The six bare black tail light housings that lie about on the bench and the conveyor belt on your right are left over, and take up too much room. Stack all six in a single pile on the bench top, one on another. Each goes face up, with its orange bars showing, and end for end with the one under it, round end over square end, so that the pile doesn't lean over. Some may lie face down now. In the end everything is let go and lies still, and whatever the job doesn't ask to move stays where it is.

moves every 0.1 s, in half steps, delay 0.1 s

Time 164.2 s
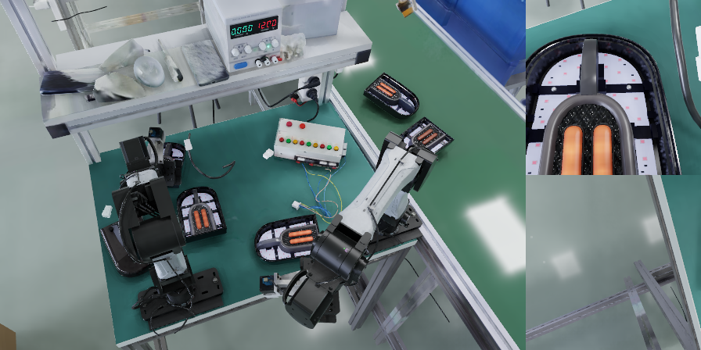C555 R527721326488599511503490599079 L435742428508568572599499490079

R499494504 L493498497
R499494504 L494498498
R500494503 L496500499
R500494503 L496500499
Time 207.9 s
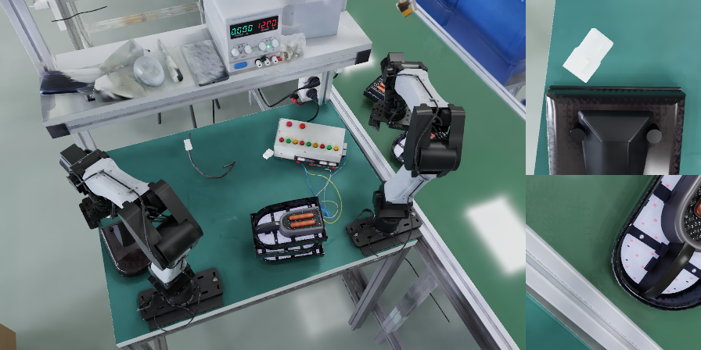C555 R595730449523596516591485461078 L410737385491598517586500550078

R549526509504530501500
R556528510506532502500
R561528514507534503500
R550526512505528504500
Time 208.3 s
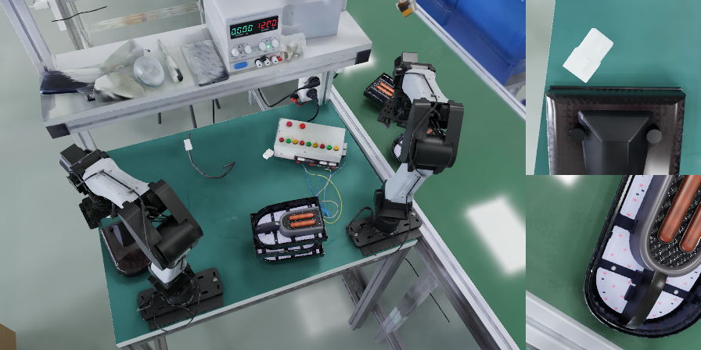C555 R604732453525595517583488445078 L410737385491598517586500550078

R551526513507530503500
R545518518510526503500
R547516518512528504500
R532514511507520503500
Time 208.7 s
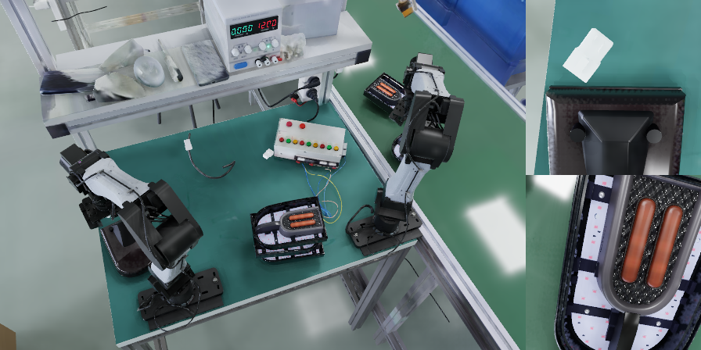C555 R615735455529594517571491430078 L410737385491598517586500550078

R524510512507516503500
R520506514509514505500
R523508513507514503500
R522508510507512503500
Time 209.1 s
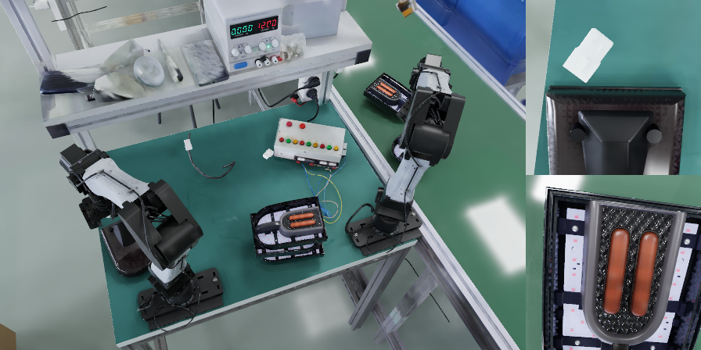C555 R619736457530594518565494425078 L410737385491598517586500550078

R518504512507510503500
R517502511507510503500
R515504510505510504500
R515504510505508504500
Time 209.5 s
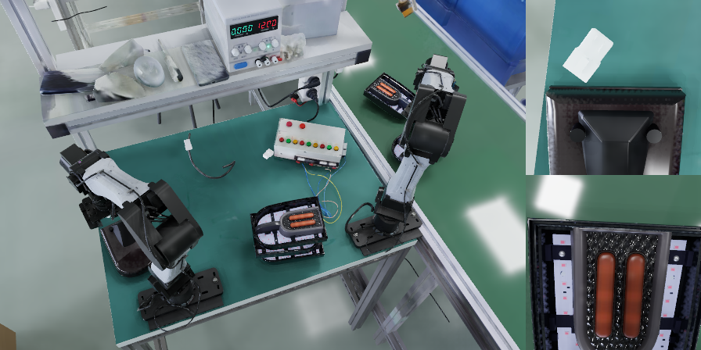C555 R622737458531593519560496420078 L410737385491598517586500550078

R511504509505506504500
R507502508505504504500
R501502506
R499504504
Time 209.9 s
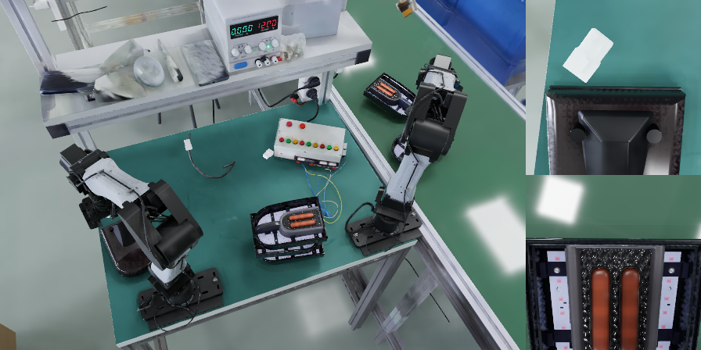C555 R624737459532593520558498419078 L410737385491598517586500550078

R497504503
R499504502
R497504500
R497504500
R497504500
R497504500
R497504500
R497504500
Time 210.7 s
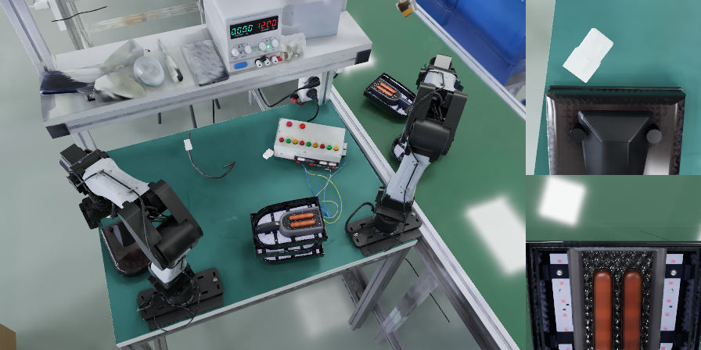C555 R624737459531593520558499418078 L410737385491598517586500550078

hold
hold
hold
hold
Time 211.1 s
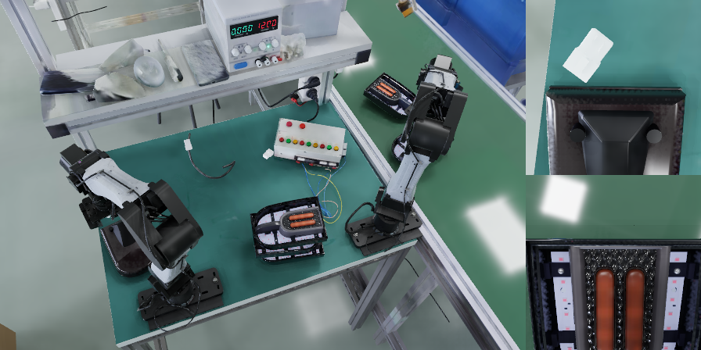C555 R624738459530593520558499418078 L410737385491598517586500550078

hold
R512516502501500498500
R519530505504502495500
R521534506505500497500
R512542502
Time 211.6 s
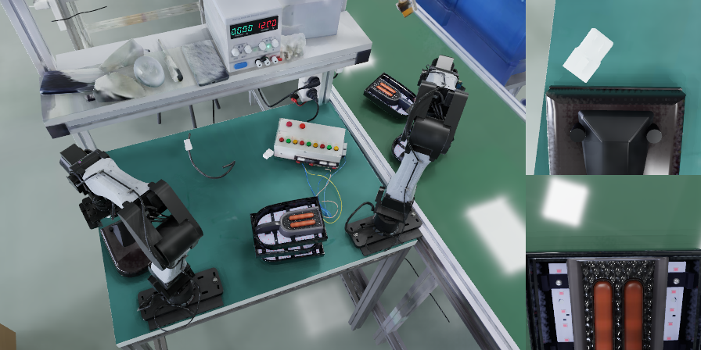C555 R626739460531593522556500417078 L410737385491598517586500550078

R506538502
R503534503
R502532501
R503530500
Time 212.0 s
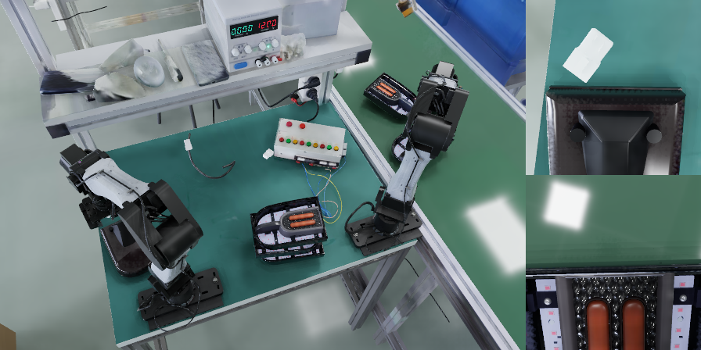C555 R627743461531592523556502417078 L410737385491598517586500550078

R501530498
R500530497
R498528496
R497524495
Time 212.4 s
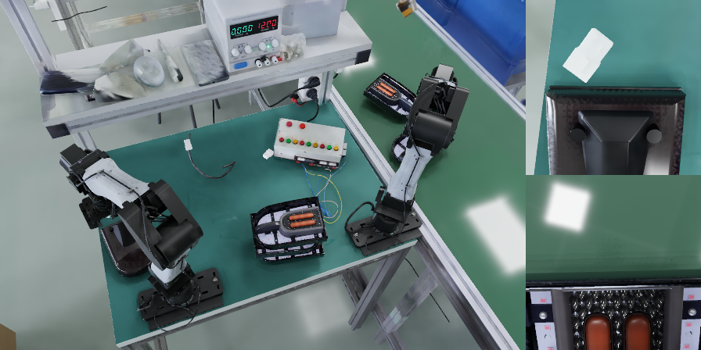C555 R628746461532592523556502417078 L410737385491598517586500550078

R498518493
R496516492
R495514491496496499500
R495514491496496499500
